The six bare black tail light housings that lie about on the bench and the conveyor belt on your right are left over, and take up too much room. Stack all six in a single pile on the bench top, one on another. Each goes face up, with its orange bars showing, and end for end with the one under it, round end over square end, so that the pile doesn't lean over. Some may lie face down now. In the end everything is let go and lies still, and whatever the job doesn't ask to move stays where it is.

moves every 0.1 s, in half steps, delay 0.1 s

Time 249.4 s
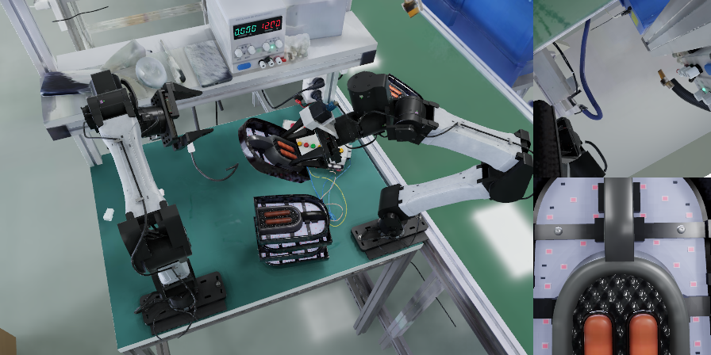C555 R512675387408532479474487596060 L470667409584527547472447580079

R521536484499510448490 L490524500485494503500
R525534485498512449490 L490524500485494503500
R528532481499512450490 L490522500486494501500
R528532481499510450490 L493518499487496500500
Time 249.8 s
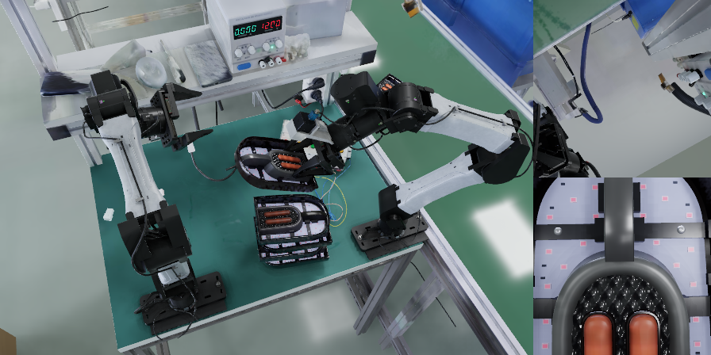C555 R514680384420557483476494597060 L470668409583529548472447580079

R528532481500512449490 L496514499490498500500
R531532481500512449490 L497512500491498498500
R535530479502512447490 L496510502494498498500
R538530482502514447490 L497508500
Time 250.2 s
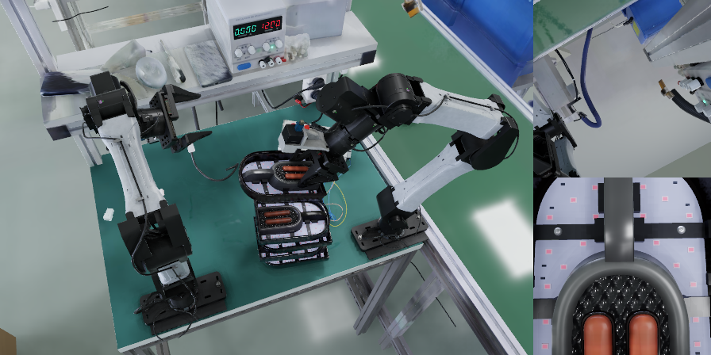C555 R517684380436576488480499598060 L469669409582531548471449581079

R541532482504514447490 L497508500
R542536480504514447490 L497508500
R537542486504510457490 L500508500
R529542493504508470490 L500508500
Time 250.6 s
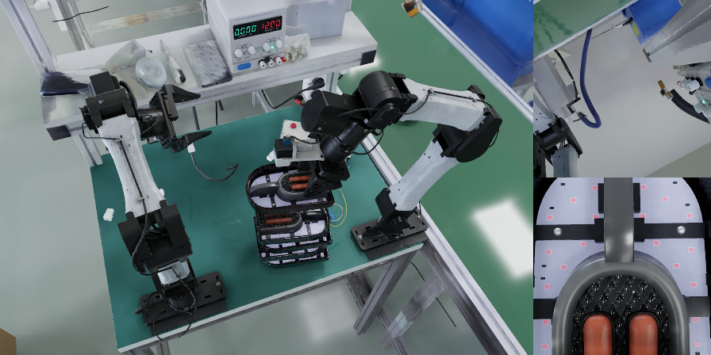C555 R521688377456590493486501599060 L469669409582531548471449581079

R523536498504506480490 L500508500
R517534495503502484490 L500508500
R512534494501500486490 L500508500
R509534492500500487490 L500508500
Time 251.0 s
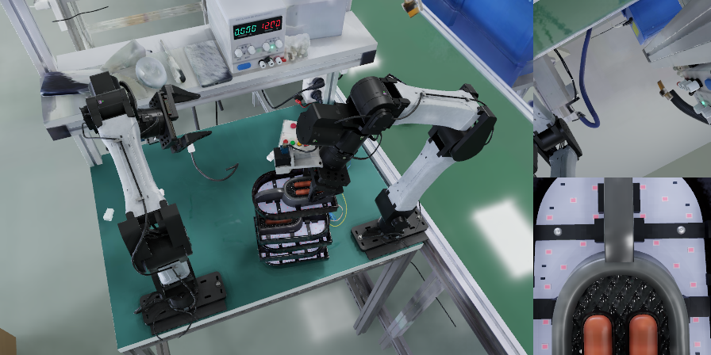C555 R524691377464593496490500600060 L469669409582531548471451582079

R509534492502498488490 L500506500
R508532491502498488490
R503524493501498493490
R501516493499498494490
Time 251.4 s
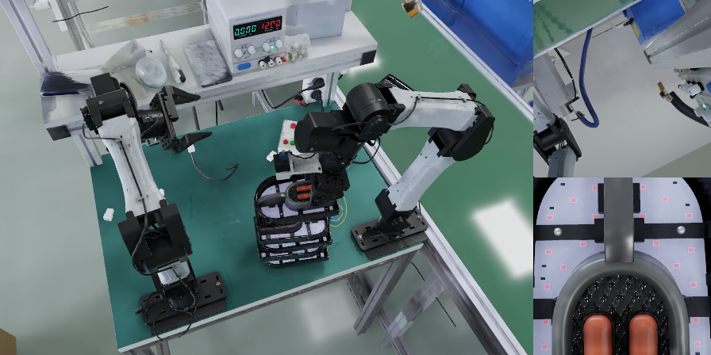C555 R525695377468595498492499600060 L469670409582531548470452582079

R501514493
R501512493
R501512493499496494490
R501512493499496494490
